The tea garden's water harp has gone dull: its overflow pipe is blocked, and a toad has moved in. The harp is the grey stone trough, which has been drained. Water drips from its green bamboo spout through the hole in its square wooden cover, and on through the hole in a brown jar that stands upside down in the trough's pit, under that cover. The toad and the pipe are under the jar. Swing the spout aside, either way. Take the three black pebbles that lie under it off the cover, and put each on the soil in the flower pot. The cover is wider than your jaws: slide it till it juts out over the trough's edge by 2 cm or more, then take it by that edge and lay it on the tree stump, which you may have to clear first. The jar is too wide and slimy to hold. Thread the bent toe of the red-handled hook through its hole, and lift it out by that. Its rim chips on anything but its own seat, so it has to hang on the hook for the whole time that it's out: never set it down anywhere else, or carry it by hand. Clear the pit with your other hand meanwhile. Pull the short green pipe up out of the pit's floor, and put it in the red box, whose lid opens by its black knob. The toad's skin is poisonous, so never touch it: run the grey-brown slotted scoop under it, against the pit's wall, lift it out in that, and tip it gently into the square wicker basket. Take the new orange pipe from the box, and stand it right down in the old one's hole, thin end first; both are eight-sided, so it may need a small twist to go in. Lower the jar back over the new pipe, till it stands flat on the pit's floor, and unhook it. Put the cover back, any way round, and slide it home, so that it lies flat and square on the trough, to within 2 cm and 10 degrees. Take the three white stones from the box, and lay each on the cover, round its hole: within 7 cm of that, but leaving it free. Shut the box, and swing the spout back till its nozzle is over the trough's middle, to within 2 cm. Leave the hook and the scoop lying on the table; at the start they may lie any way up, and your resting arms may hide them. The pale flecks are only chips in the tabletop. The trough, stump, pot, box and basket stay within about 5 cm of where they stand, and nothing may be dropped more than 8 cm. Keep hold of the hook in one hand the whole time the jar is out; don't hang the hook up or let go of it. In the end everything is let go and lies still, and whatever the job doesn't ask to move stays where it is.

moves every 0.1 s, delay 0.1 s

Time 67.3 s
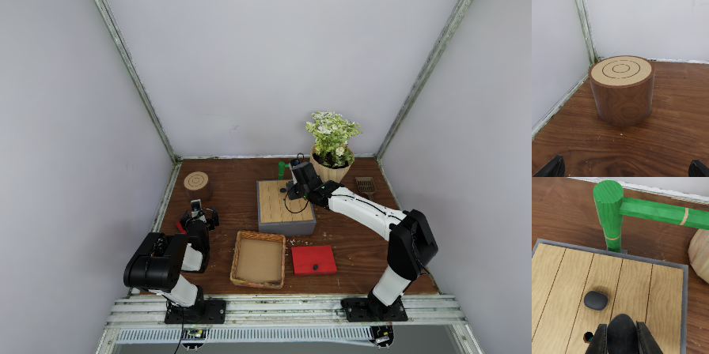C550 R530671387485565574598498521025 L429689371472522593596509527095

R563447547533513506490
R564447545533513504490
R565447543533513503490
R556460542526511502490
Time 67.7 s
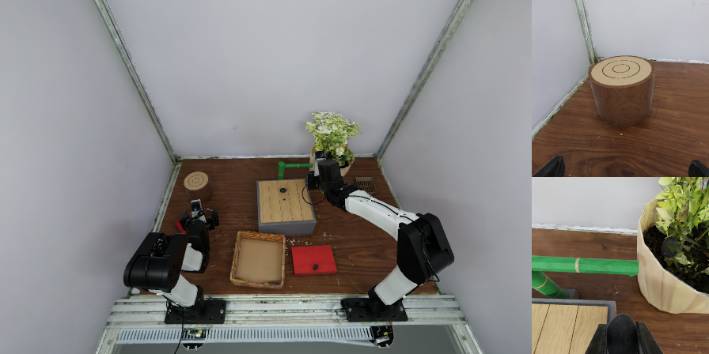C550 R552667401497547588600498505025 L429689371472522593596509527095

R547473541520509501490
R529488541513504500490
R517504541507501500490
R507501534506499500490
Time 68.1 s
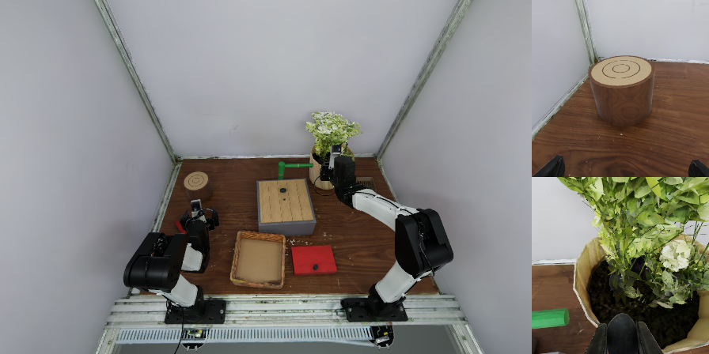C550 R565667412506538592600498494025 L429689371472522593596509527095

R502494527507498501490
R500493518506497500490
R501494515505497500490
R501494512504498500490
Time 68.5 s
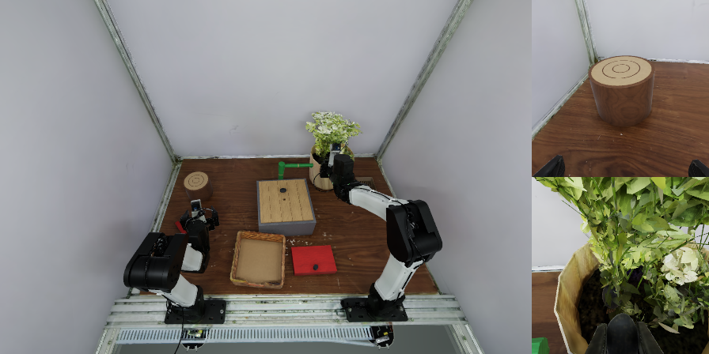C550 R565668416506535593600499494025 L429689371472522593596509527095

R501494511503498500490
R500495509502498500490
R500495509502498500490
R501495508
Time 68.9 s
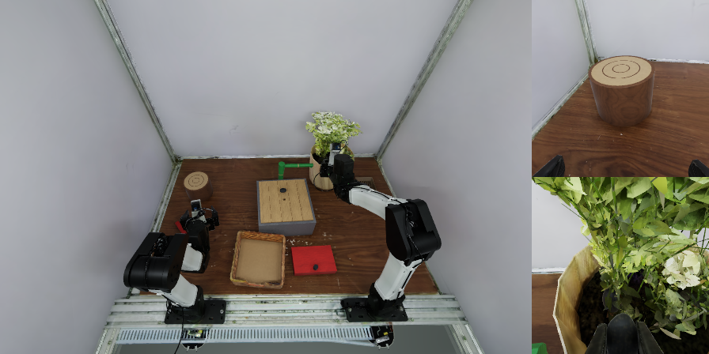C550 R565668417505535594600499495025 L429689371472522593596509527095

R501495508
R501495508
R501495508
R501495508
R500495506
R500495504
R499495502
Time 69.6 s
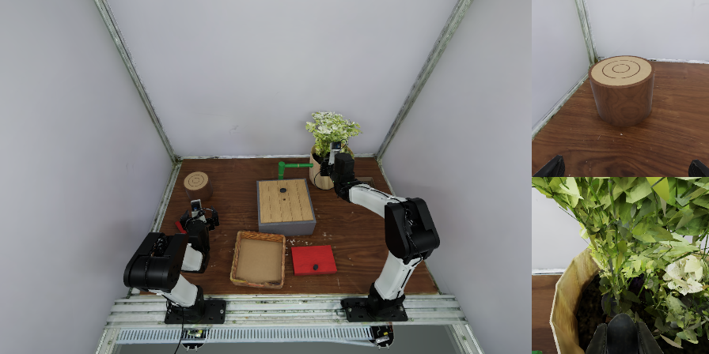C550 R566668419504534594600499496025 L429689371472522593596509527095

R499495502
R500495502
R500495502
R500495502
R500495502
R500495502
R500495501
R500495501
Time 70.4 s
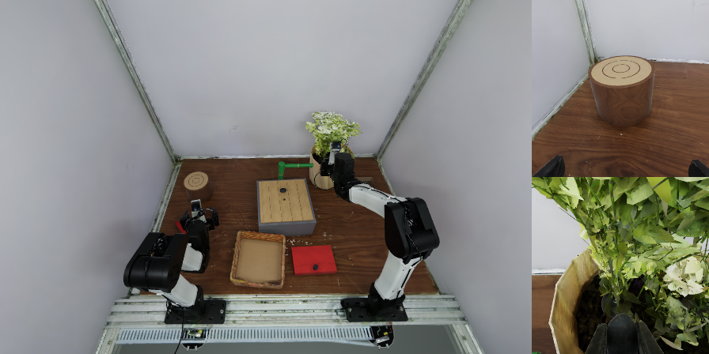C550 R566668419504534594600499496025 L429689371472522593596509527095

R500496501
R500495501
R499496501502500500526
R499496501502500500526
R499496500502500500521
R499496500
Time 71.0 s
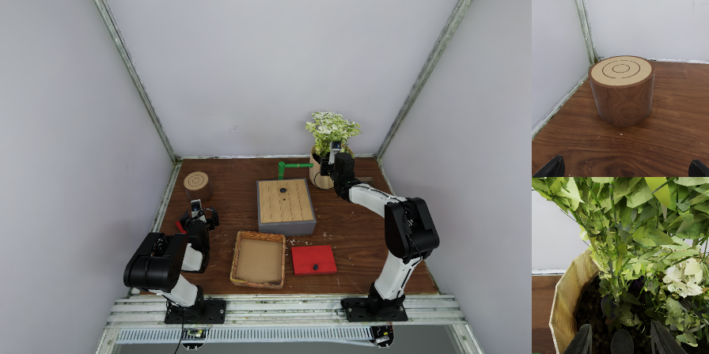C550 R566668419504534594600498496049 L429689371472522593596509527095

R499497500
R499497500
R495494488500500500500
R490490475499499499500
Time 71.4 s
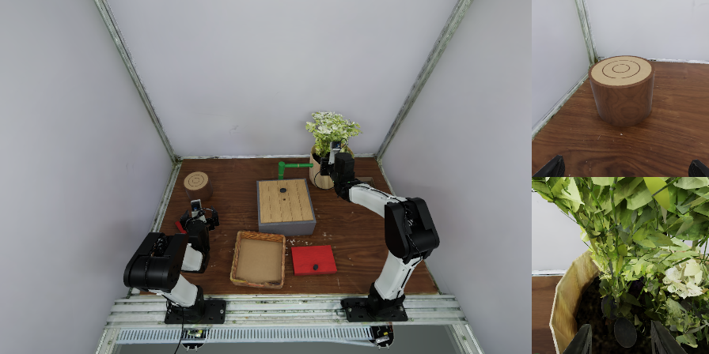C550 R566668419504534594600498496049 L429689371472522593596509527095

R479494457493492494500
R469496443487485490500
R454503444482472484500
R445514450477461479500
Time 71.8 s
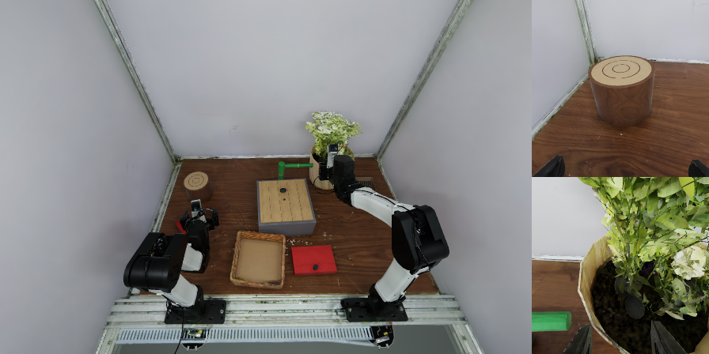C550 R560665409498539592600493505049 L429689371472522593596509527095

R441524456475454478500
R439523458475450479500
R437523458477448483500
R436529455476447485500
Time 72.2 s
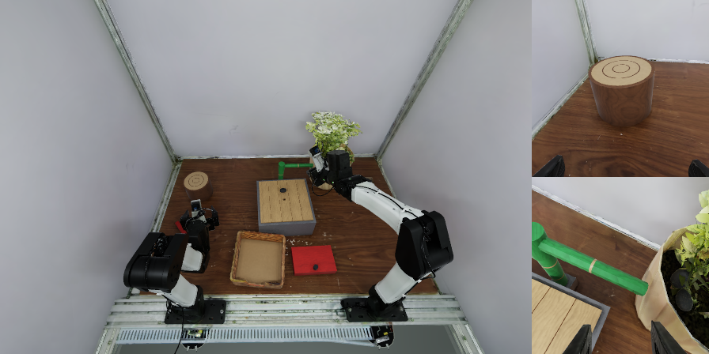C550 R542665399469559574583478552049 L429689371472522593596509527095

R436530452477447488500
R437526452479447491500
R444526460482454495500
R450527468484461498500
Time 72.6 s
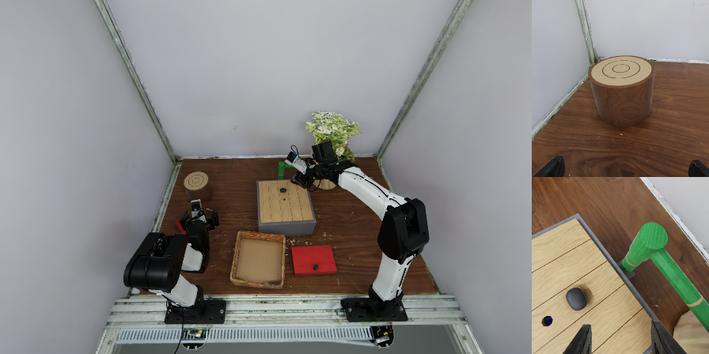C550 R524669393446573543545482587049 L429689371472522593596509527095

R469534478485476498500
R484537486487489497500
R495532486488495497500
R498524487490497497500
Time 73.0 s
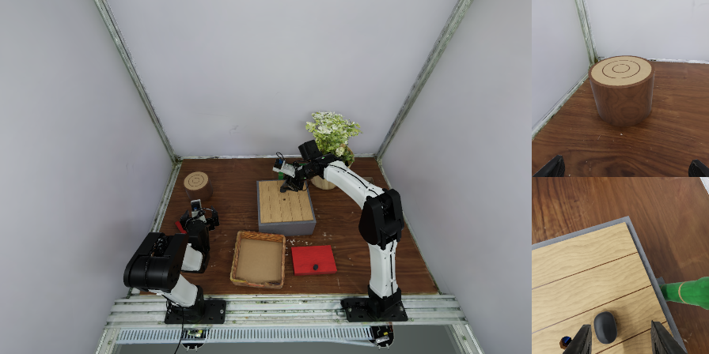C550 R517678392442577526530490595049 L429689371472522593596509527095

R497517488492498498500
R497513488493498499500
R497509489494498499500
R497508489494498499500
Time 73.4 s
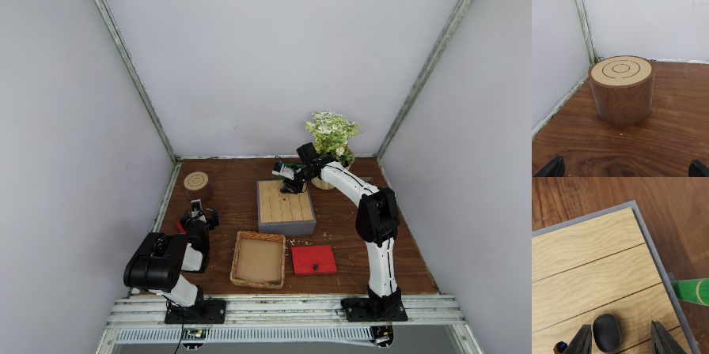C550 R518682392444579523530493595049 L429689371472522593596509527095

R497506489494498500500
R497506488495498500500
R497505488495498500500
R497505488495498500500
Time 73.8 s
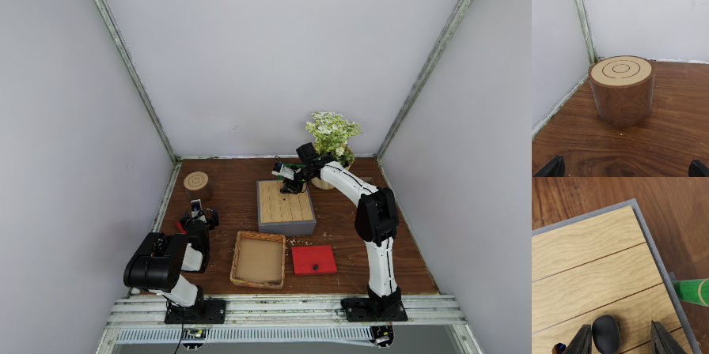C550 R517683392444580523529494595049 L429689371472522593596509527095

R497505488495498500500
R497505488495498500500
R497505488495498500500
R497505489495498500500
R498504491496499500500
R499504494
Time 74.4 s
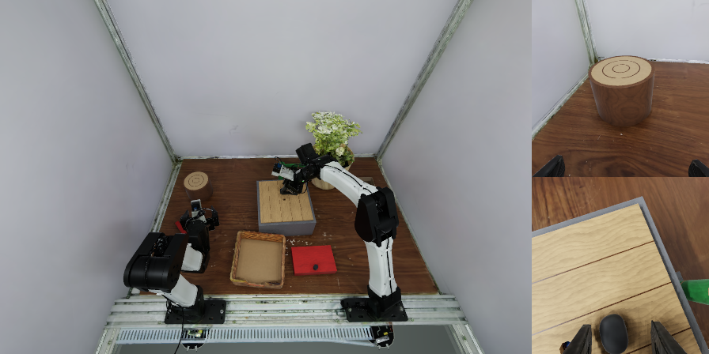C550 R517683390444580520528496596049 L429689371472522593596509527095

R499503497
R500503497
R500503497
R500503497
R499503497
R500503497
R500503497
R500503497
R499503497
R499503497
R500503497499500499460
R500503498499500499460
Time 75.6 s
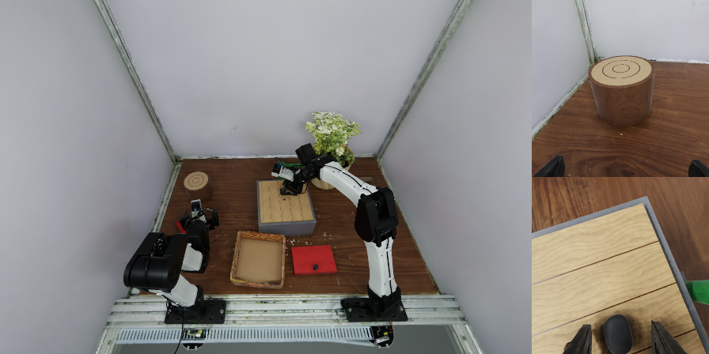C550 R517683390444580519528497596031 L429689371472522593596509527095

R500503498499500500476
R500503498499500500488
R500503499499500500488
R500503499499500500488
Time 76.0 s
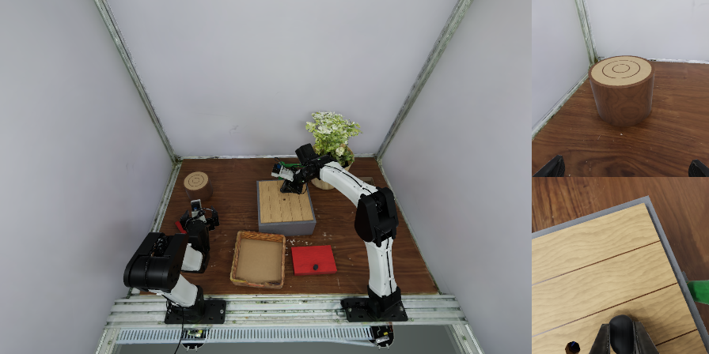C550 R517683390444580519528497596020 L429689371472522593596509527095

R500488505505502501490
R500474510510504503490
R519459521516519504490
R538445530522532505490
R559437533525546507490
R572432539528554509490
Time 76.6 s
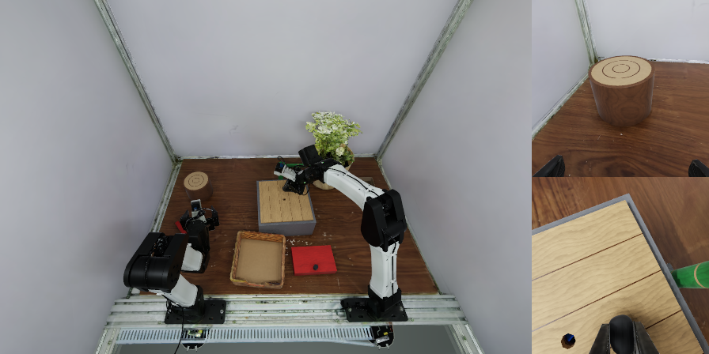C550 R521680391447578532541490591020 L429689371472522593596509527095

R579440538528557513490
R579447536528557516490
R577452531528556519490
R576449529530555522490
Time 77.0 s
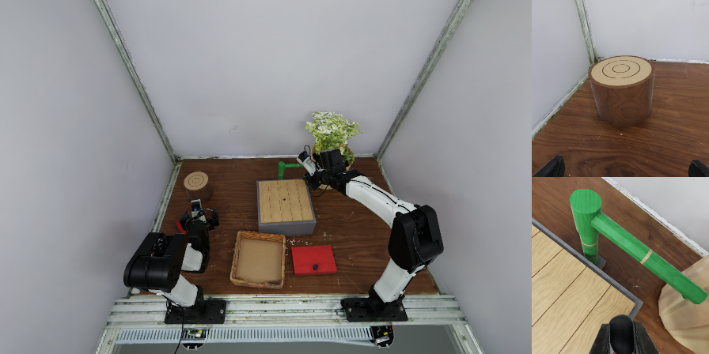C550 R542670397468565569580480557020 L429689371472522593596509527095

R574446525532551525490
R574444522534549526490
R563457523529539521490
R551470525524530516490
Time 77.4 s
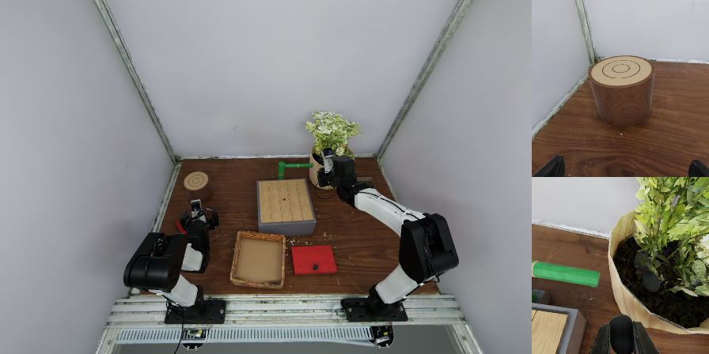C550 R562666404498545589599490507020 L429689371472522593596509527095

R536483530517519510490
R525501535510512505490
R517506530506508502490
R512495524508506502490
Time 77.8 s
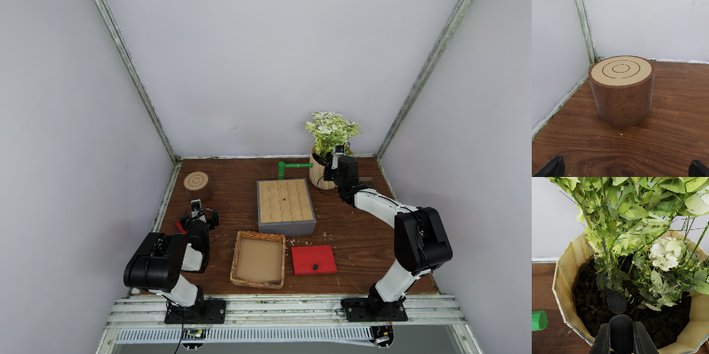C550 R568668413507538592600497494020 L429689371472522593596509527095

R511493515507505501490
R510494511505504501490
R510494508504504501490
R510494506503504501490
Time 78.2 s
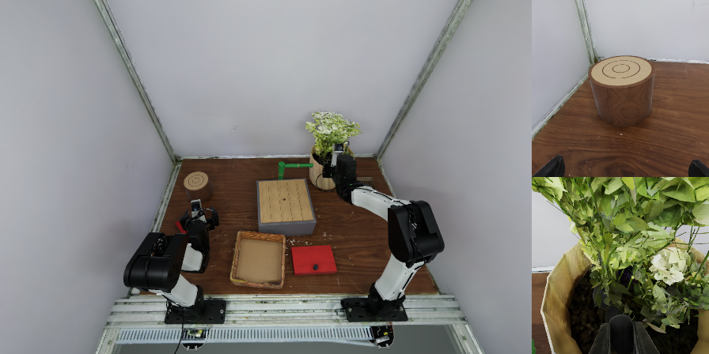C550 R568668416507535593600498493020 L429689371472522593596509527095

R509494504503504500490
R509495504503504500490
R509494504503504500490
R509495504503504501490
R509495504503504500490
R509495504503504500490
R509495504503504500490
R509495504503504500490
R510495504503504500490
R509495503503504500490
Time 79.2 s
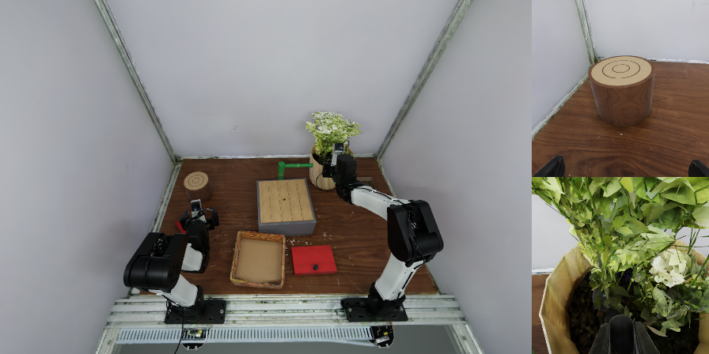C550 R568668417507534594600498493020 L429689371472522593596509527095

R509495502502504500490
R508495502502504500490
R508495502502504500490
R508495502502504500490
R508495502502504500490
R508495502502504500490
R508495502502503500490
R506495502502503500490
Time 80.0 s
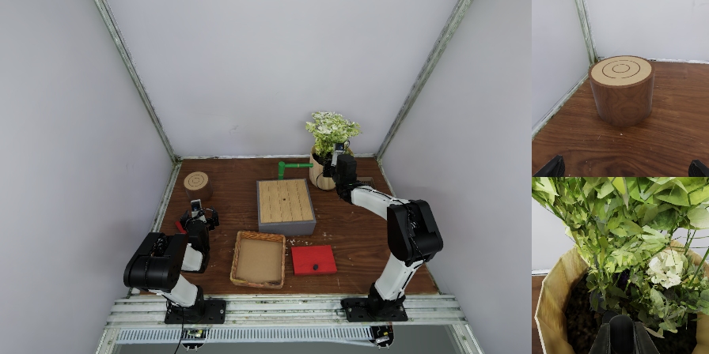C550 R570668417509534594600498491020 L429689371472522593596509527095

R503495502
R501495501
R500495501
R499495501
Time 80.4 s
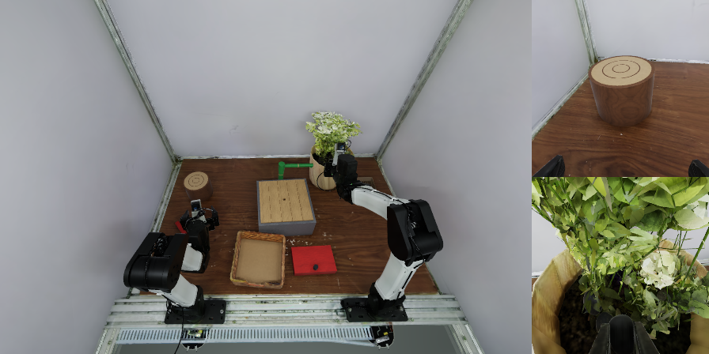C550 R571668417511534594599498490020 L429689371472522593596509527095

R499495501
R499495501
R499495501
R499495501
R499495501
R499496501
R499496501
R499496501501499501527
R499496501501499501527
R499496500501499501520
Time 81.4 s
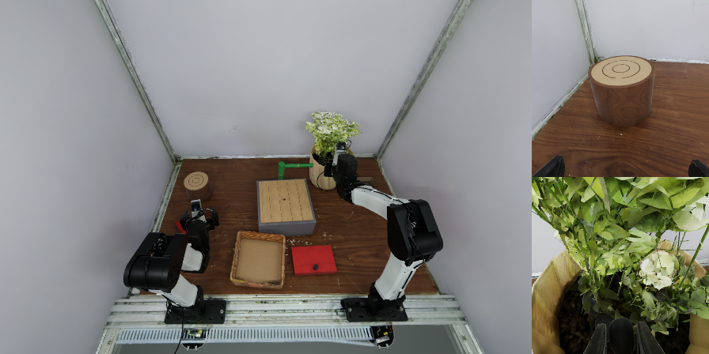C550 R571668418511533594599498489036 L429689371472522593596509527095

R499497500
R499498500
R499498500
R496494486500499500500
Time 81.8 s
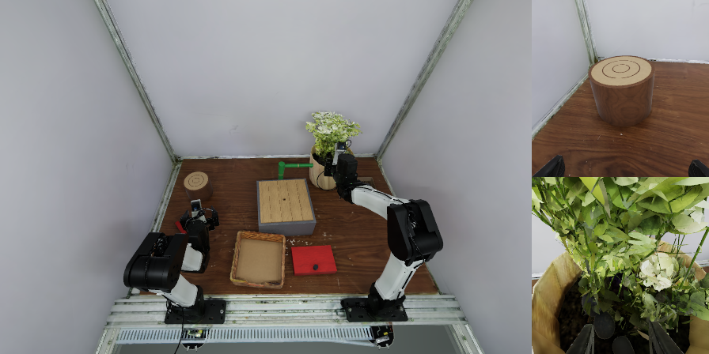C550 R571667418511533594599498489045 L429689371472522593596509527095

R493491472498499499500
R490496454490494492500
R487499441483490484500
R482505444476479474500
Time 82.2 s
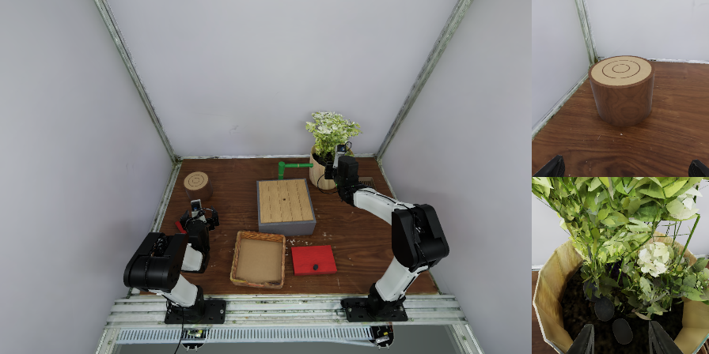C550 R569665409510538592599493492045 L429689371472522593596509527095

R480517449468471466500
R479526455464466462500
R476523457463462463500
R474522456464458465500
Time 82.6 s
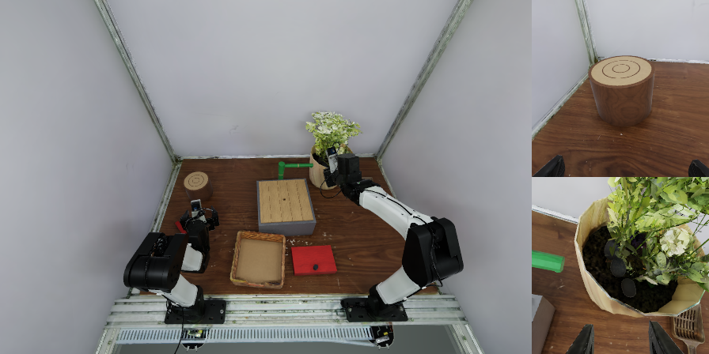C550 R565664399502558582590464523045 L429689371472522593596509527095

R475526454463455467500
R477531451461453469500
R477530448461452471500
R477526446461450475500
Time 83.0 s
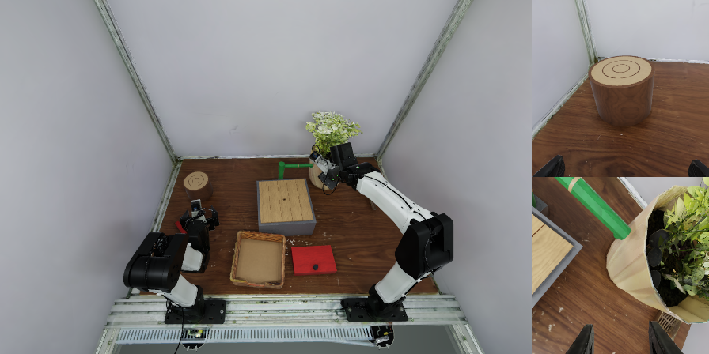C550 R559665393496576565564453560045 L429689371472522593596509527095

R477523444461448479500
R478520446462450483500
R479518448463452486500
R482526459466463490500
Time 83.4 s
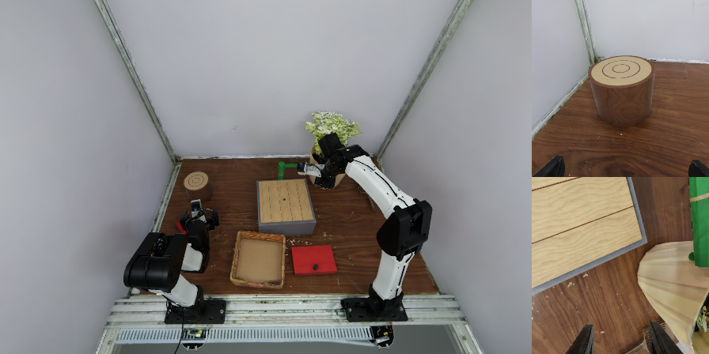C550 R551667386490594534515468593045 L429689371472522593596509527095

R486535469470474492500
R493540475475485494500
R496538480480492496500
R498526480484496498500
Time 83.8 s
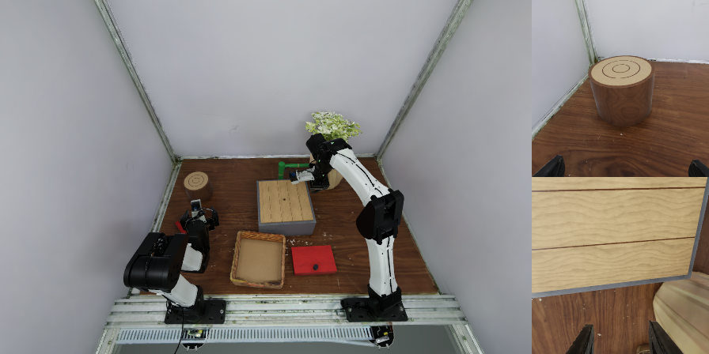C550 R548678386493599514496486599045 L429689371472522593596509527095

R497517482488497499500
R497509482490497500500
R498506482491497500500
R498504481491497500500
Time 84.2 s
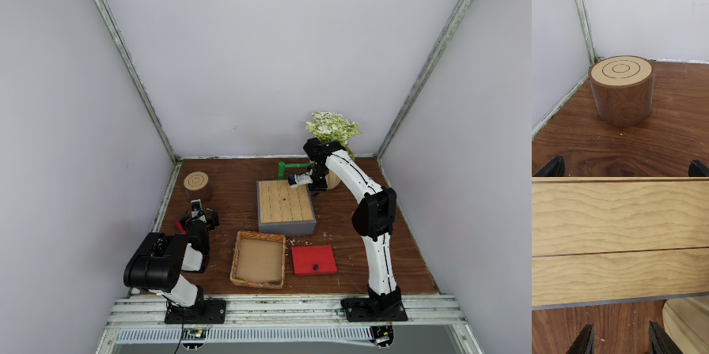C550 R548681386494599511495489599045 L429689371472522593596509527095

R498504481491497500500
R498504481491497500500
R498505481491497500500
R498506481491497500500
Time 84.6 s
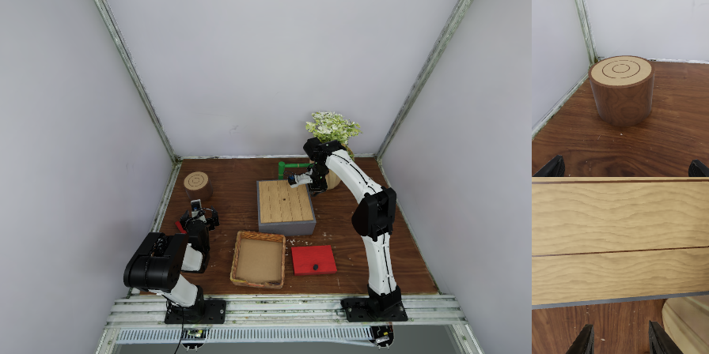C550 R548680386494599511495489599045 L429689371472522593596509527095

R498506481491497500500
R498506481491497500500
R498506481491497500500
R498505481491497500500
R498505483492497500500
R499505487494498500500
R500504490495499500500
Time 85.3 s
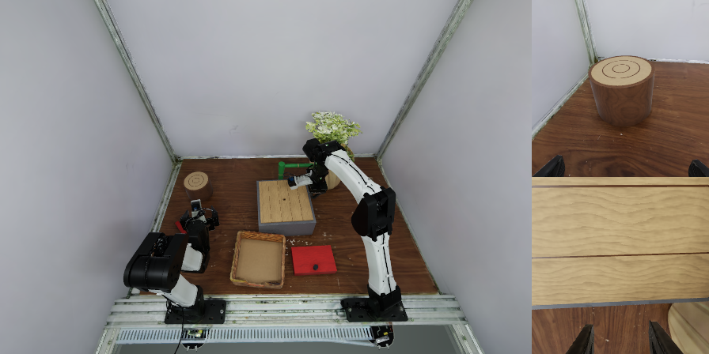C550 R547681384494600507494493600045 L429689371472522593596509527095

R500503491495499500500
R500503491496499500500
R500503492496499500500
R500502493496499500500
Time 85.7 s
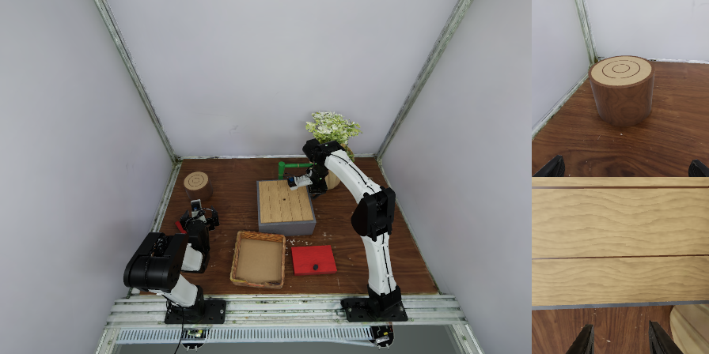C550 R547681383494600506494494600045 L429689371472522593596509527095

R500502493497499500500
R500502493497499500500
R500501493497500500500
R500502493497500500500
R500502493497500500500
R500502493497500500500
R500502493497500500500
R500502493497500500500
R501502493497500500500
R501501494
R501500496
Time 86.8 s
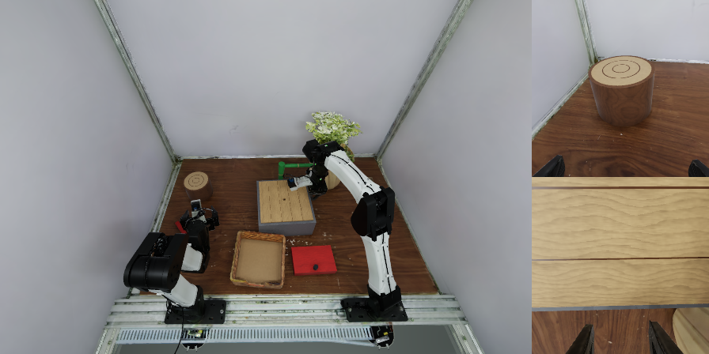C550 R547682382494600504493496600045 L429689371472522593596509527095

R501499497
R500499498
R500499498
R500499498
R500499498
R500499498
R500499498
R500499498
R500499498
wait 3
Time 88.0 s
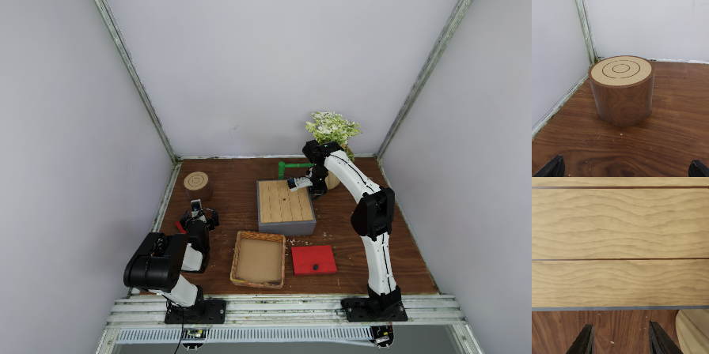C550 R547682382494600503493497600045 L429689371472522593596509527095

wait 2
R500503500499500499500
R501507500
R501513500497500498500
R501518501496500498500
R499521502496500498500
R498522502496500498500
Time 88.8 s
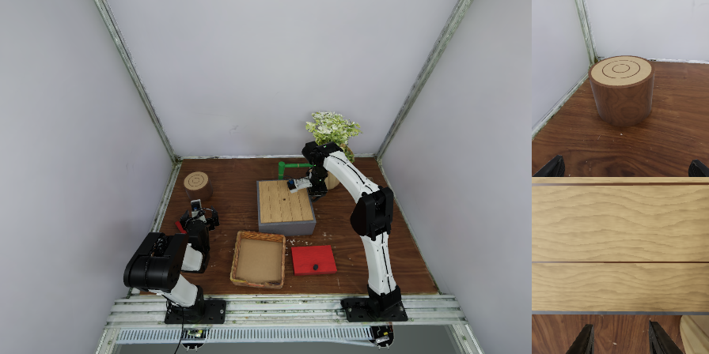C550 R547684381495600500493500600045 L429689371472522593596509527095

R495516502500500499500
R491512502503500501500
R486511501504500501500
R480511501503499502500
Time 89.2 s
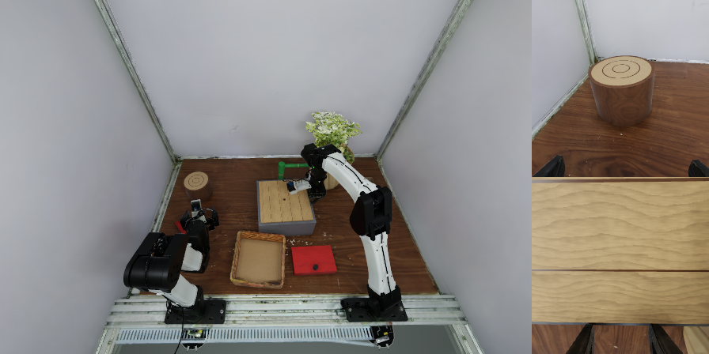C550 R547686381496600500494499600045 L429689371472522593596509527095

R472510501
R467510501
R464509501
R464509502
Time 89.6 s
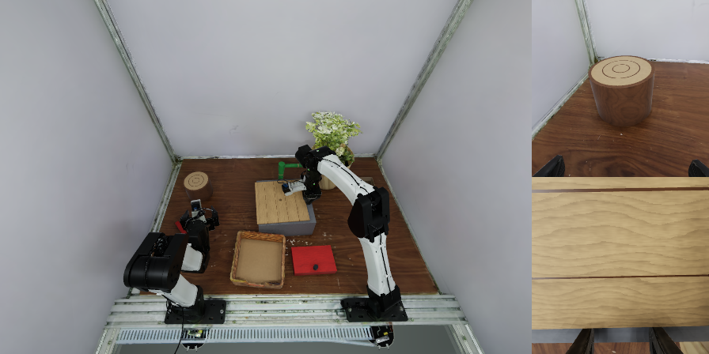C550 R540686380496600504492496600045 L429689371472522593596509527095

R474498501501501502500
R483486501502502503500
R495476502505502504500
R501472505506503504500
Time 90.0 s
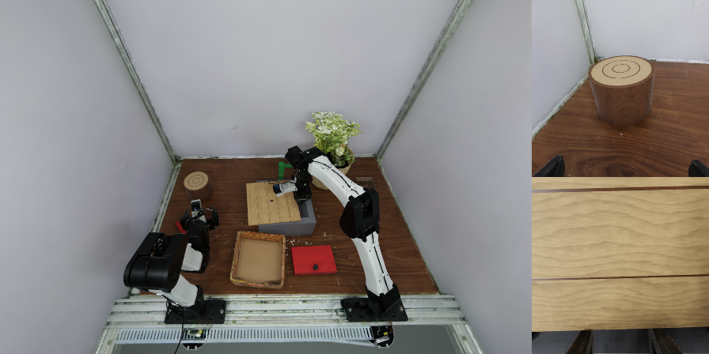C550 R533685380494600504492495600045 L429689371472522593596509527095

R510473504507502504500
R516466504509502505500
R519467504509501504500
R520471509508501504500
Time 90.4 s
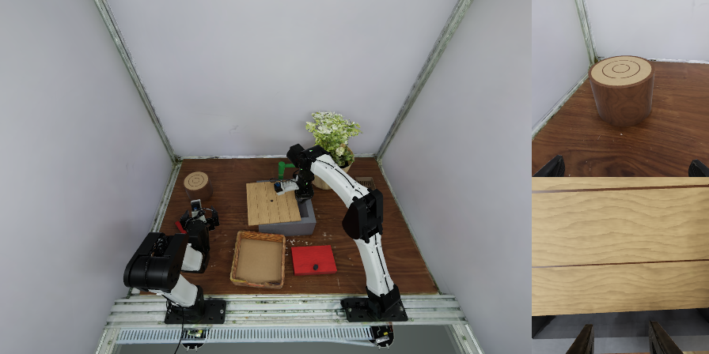C550 R536680378492600506493493600045 L429689371472522593596509527095

R513482510506500503500
R508490508504499502500
R503492505504499502500
R502492505504499502500
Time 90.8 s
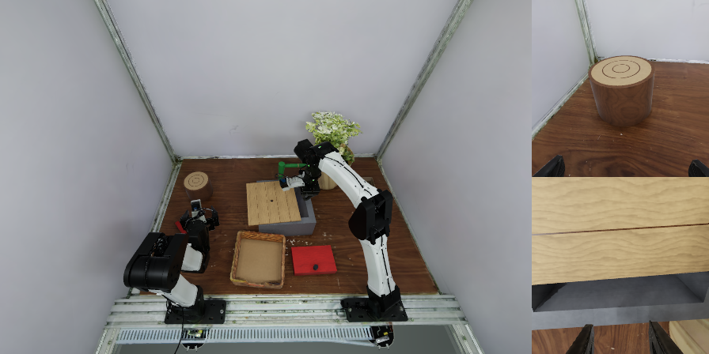C550 R539678380491599508494491599045 L429689371472522593596509527095

R502491505504499501500
R501489506505499502500
R501488506505500502500
R501489506505500502500
R501488506505500502500
R501489506505500502500
R501488506505500502500
R501489506505500502500
R501489506505500502500
R503479506508506502500 L515507499497508485480
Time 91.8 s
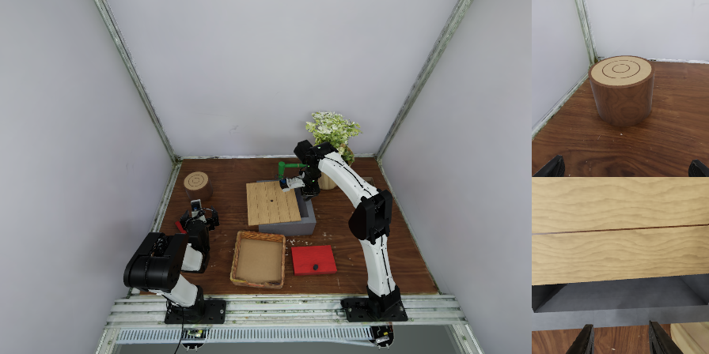C550 R539679379492599507493492599045 L429689371472522593596509527095

R505470506511512502500 L529513497495516470480
R505472497512525499500 L539503496496522457489
R506478489513537496500 L543495496497525450500
R504487478515545496500 L543487495499526449500
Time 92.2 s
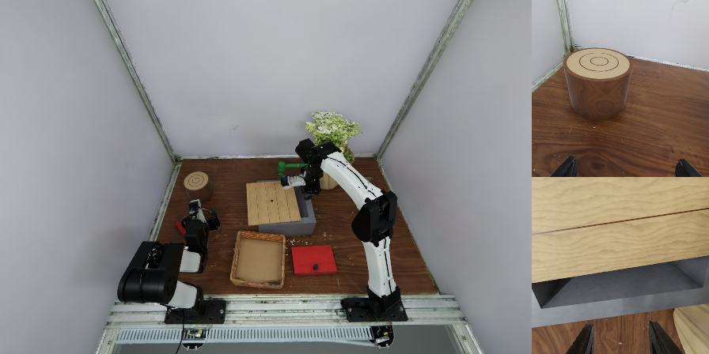C550 R540675377494599512506488599045 L435688371490526596598484514075

R502493474518549497500 L543483496501528450500
R505495470522551499500 L542483494498529451500
R506493470527552502500 L542481493497530452500
R506493470530552505500 L541480492496532456500
